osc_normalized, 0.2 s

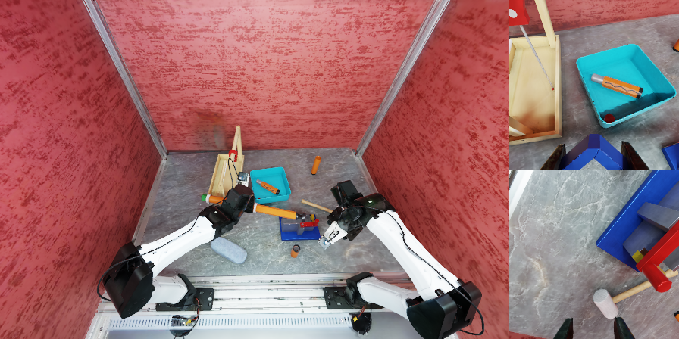R 195 -247 166, 17 2 -99, 76 64 14, 32. L 336 84 194, 81 -22 -54, -24 -97 3, 42. Camera -116 51 888, 64 0 -77, -1 -100 0

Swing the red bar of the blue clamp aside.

[0.000, 0.000, 0.000, 0.000, 0.000, 0.000, 0.31, -0.039, 0.116, 0.063, -0.017, -0.223, 0.013, 1.00]
